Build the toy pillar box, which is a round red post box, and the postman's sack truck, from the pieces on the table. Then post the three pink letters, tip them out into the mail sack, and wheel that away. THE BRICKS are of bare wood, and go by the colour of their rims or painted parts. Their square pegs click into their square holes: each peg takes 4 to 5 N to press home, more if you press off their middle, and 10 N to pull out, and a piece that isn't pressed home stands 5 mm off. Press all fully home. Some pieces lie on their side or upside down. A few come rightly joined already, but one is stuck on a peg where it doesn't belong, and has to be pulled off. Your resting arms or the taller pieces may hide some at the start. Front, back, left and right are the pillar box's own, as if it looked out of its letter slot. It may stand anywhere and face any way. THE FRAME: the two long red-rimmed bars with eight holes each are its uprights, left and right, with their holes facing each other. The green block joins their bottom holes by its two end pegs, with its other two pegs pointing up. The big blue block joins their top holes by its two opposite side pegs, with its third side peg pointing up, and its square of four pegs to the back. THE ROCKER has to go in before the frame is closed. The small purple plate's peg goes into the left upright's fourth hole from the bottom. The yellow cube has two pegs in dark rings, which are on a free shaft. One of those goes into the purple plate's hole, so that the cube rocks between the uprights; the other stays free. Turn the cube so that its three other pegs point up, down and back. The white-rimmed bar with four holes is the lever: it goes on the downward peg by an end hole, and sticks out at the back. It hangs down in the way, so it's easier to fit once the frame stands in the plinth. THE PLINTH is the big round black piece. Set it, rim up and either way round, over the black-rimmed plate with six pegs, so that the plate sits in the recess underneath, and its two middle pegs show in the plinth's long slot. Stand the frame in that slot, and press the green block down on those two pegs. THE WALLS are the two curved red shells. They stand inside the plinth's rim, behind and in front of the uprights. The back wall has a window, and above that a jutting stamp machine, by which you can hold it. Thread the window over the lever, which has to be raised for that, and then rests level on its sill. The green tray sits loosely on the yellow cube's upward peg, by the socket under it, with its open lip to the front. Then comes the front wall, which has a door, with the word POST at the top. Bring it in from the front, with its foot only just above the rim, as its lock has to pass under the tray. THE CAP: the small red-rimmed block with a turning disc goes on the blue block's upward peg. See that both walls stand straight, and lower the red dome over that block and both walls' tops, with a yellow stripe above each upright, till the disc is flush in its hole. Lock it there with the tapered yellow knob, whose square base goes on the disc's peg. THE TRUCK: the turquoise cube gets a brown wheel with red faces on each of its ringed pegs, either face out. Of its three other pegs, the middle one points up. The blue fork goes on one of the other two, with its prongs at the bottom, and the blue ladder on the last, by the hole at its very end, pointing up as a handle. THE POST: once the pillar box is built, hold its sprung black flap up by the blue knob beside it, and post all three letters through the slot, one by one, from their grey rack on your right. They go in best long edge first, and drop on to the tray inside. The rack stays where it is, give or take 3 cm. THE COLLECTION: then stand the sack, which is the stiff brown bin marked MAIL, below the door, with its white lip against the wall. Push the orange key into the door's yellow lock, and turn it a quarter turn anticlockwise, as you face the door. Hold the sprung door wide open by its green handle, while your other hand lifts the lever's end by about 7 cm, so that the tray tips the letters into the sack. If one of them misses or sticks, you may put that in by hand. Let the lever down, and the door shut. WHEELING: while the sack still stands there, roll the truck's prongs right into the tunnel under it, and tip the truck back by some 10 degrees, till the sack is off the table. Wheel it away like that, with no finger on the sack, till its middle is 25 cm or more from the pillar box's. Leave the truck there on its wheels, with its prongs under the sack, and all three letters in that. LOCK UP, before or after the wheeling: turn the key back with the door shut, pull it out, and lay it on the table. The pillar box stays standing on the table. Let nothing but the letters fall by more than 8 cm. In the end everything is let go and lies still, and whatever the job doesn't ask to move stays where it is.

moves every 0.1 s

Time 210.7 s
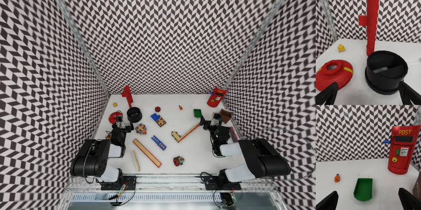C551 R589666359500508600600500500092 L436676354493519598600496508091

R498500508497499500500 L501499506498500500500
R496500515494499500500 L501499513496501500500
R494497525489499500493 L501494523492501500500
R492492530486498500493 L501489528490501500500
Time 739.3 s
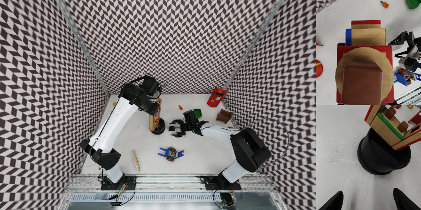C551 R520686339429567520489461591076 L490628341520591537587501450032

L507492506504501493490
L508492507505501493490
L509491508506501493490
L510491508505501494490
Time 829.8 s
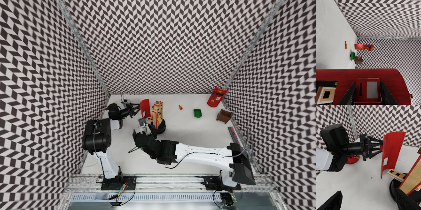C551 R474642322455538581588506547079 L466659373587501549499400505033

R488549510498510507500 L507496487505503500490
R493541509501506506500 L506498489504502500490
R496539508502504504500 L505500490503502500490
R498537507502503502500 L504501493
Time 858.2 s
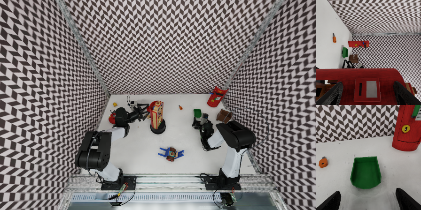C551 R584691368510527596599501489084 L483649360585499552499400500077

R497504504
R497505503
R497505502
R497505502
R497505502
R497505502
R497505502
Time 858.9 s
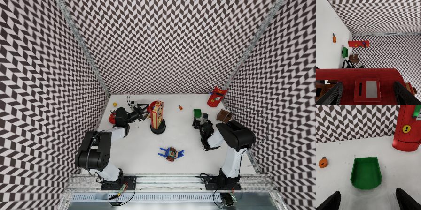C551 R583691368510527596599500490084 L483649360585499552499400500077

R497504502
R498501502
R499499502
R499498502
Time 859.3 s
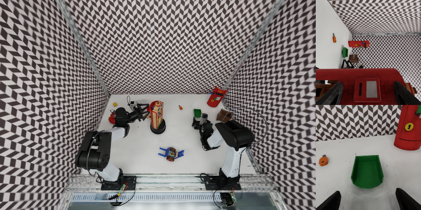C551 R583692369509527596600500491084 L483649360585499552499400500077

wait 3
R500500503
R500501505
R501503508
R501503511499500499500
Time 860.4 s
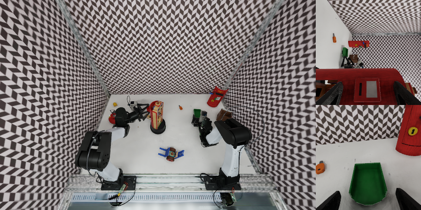C551 R583692375509525596600500490084 L483649360585499552499400500077

R501509506497500499500
R501509506
R501508505
R501508503
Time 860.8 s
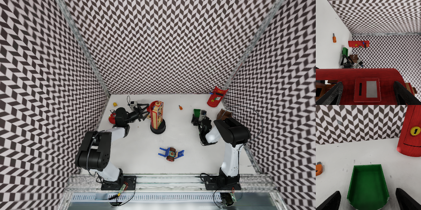C551 R583692377509525596600500490084 L483649360585499552499400500077

R501507503
R500507501
R500507500
R500507499
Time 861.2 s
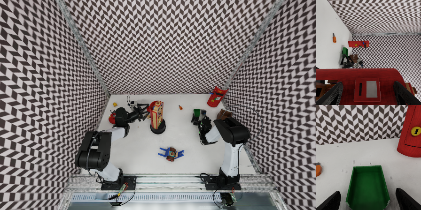C551 R584692378510525596600500490084 L483649360585499552499400500077

R500507499
R500506499
R500506499
R500505499
R500504499
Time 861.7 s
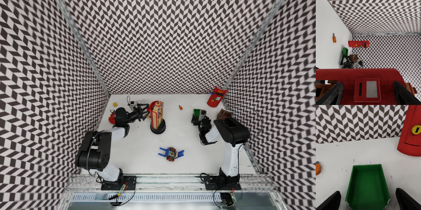C551 R584693378509526596600499490084 L483649360585499552499400500077

R500504499
R500504499
R500503499
R500503499
R500503499
R500503499
R500503499
R500502499
R500502499
hold
R500502499
R500502499
R500502499
R500502499
hold
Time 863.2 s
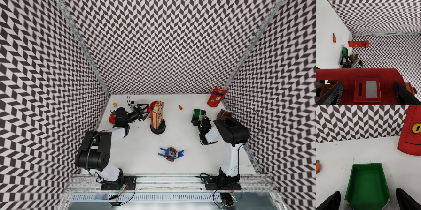C551 R584694378510527596600499490084 L483649360585499552499400500077

hold
R500501500500500500460
R500501500500500500460
R500501500500500500460
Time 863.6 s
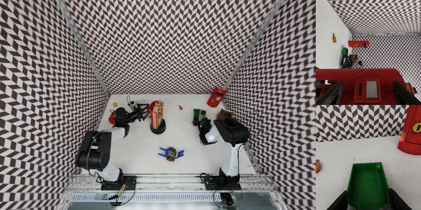C551 R583694378509527596600499491060 L483649360585499552499400500077

R500500500500500500460
R500500500500500500460
R500500500500500500460
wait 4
R500497500 L497500498
R500494500 L494500496
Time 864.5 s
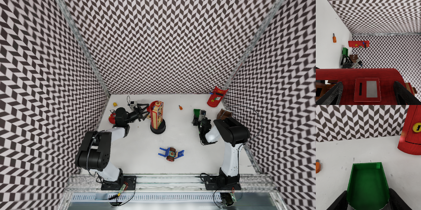C551 R583694378509527596600499491060 L483649360585499553499400500077

R500489500 L491500494
R500485500 L490498492
R499480500 L488495489
R498476499 L487492487
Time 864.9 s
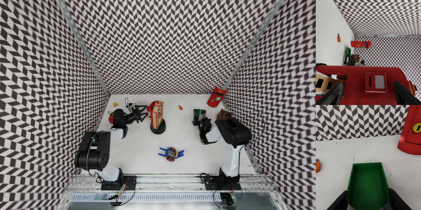C551 R583693377509529595600498491060 L479652359584501554499400503077

R497471495 L484489484504501500500
R497470490 L483488483504502500500
R497470483 L481483484507501503500
R496470479 L480478487509500505500
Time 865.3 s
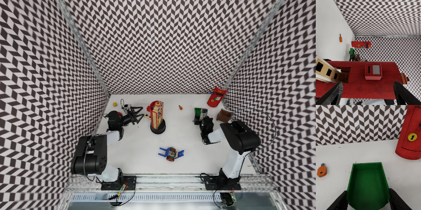C551 R583686375509529595600499491060 L472651355584500555500400501077

R495468474502500501490 L483469492512498508500
R495466471502499501490 L486465497513497511500
R484460477501493500490 L488457499515496515500
R474455485500486500490 L487449500517494518500
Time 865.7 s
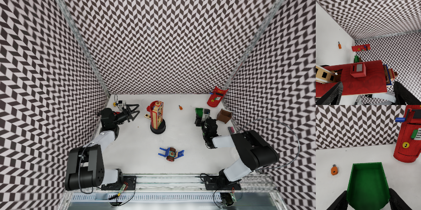C551 R580675367505527596600499495060 L467639354582501558511402486077

R462448488498477499490 L485443491518492522500
R454443487497471499490 L484442484518490524500
R450439478497467499490 L485445472517490527500
R450441468496465498490 L487450463516490529500
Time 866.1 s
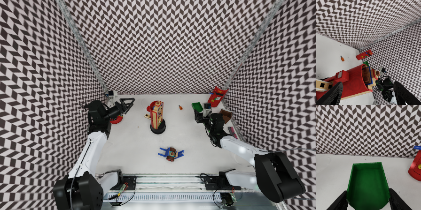C551 R571657365485525596599499516060 L463620350576504565532411468077

R448455459495464498490 L490459451514491530500
R445466455494463498490 L493467442513491531500
R438489461495464498490 L500494454511493532500
R433505468496464498490 L506518469510494533500
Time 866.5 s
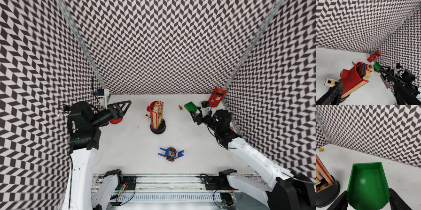C551 R553644354451529582585499552060 L461604334566512574562437454077

R436513474498468499490 L509546494508495534500
R442510478501471501490 L510561509508495535500
R452500480504476503490 L508564514510495536500
R458493482507478504490 L507557514514495537500
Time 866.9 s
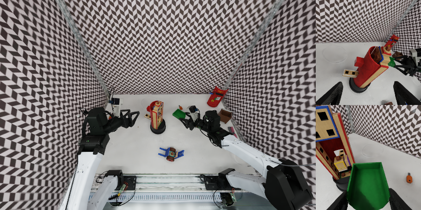C551 R537653347430534563568502573060 L467625334560531574579462452077

R464491483507481504490 L505543511518496536500
R468492484506483504490 L504534509519497534500
R472491485506486504490 L501524507519497530500
R475491487506487504490 L500518506518497527500
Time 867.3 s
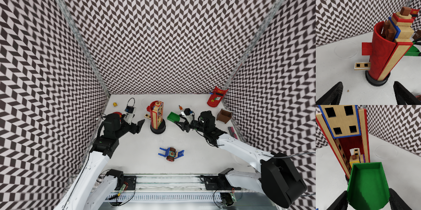C551 R529655344422533553557503582060 L470640335551541576585491448077

R479490488506489504490 L499513504516498523500
R481491489505490503490 L500510503515498520500
R483490491505492503490 L499506502513498517500
R484490493505493503490 L500504501512499514500
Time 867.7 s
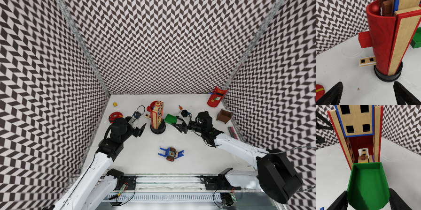C551 R523656341417531546549502587060 L471649335541544580583517447077

R486489497505495503490 L499501501510499512500
R487488500504497503490 L499500500509499510500
R488486502505498503490 L500498499508499508500
R488483503505498504490 L501499499508500507500
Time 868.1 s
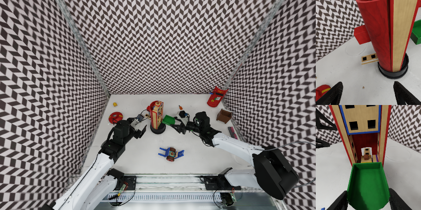C551 R521658340416532544547503588060 L471652335538545581581527447077

R490483503505499504490 L501498499507500506500
R491483504505499503490 L501497499507500505500
R492483503505499503490 L501495499506499504500
R494483503504500503490 L501495499506499503500
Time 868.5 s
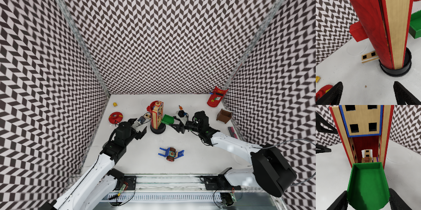C551 R519657341415531543546502589060 L472655335535545582578535448077

R495485501504500503490 L501494499505500502500
R495485501504500503490 L501494499505500501500
R495485501504500503490 L501494499504500501500
R496486501504500503490 L501494498504500501500
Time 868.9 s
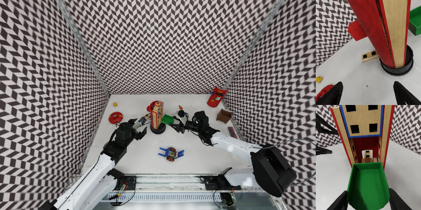C551 R519657341415531543546502589060 L472656335534545583576538448077

R496486501504500503490 L502493498504500500500
R496486501504500503490 L502493498504500499500
R496486501503500503490 L502493499504499499500
R496487501503500502490 L501492499504499498500
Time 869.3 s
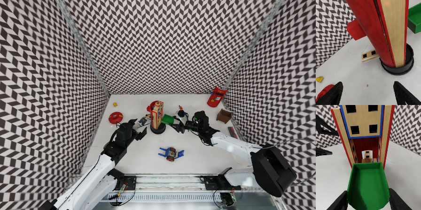C551 R519657341415530543546502589060 L472656335533545583576539448077

R496487501503500502490 L501491499503499498500
R496487501503500502490 L501491499503500498500
R496487501503500502490 L501491499503500498500
R496487501503500502490 L501491499503500498500
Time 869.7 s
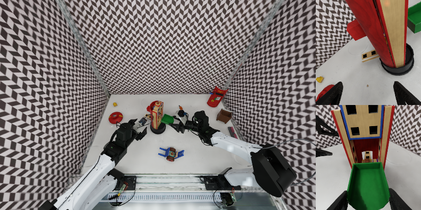C551 R519656341415530544546501589060 L472656334533545583576540448077

R497489500503500502490 L501491500503499498500
R498492500 L501491500503499498500
R500494500 L501492500503499498500
R500494500 L501493500
R500494500 L501493500
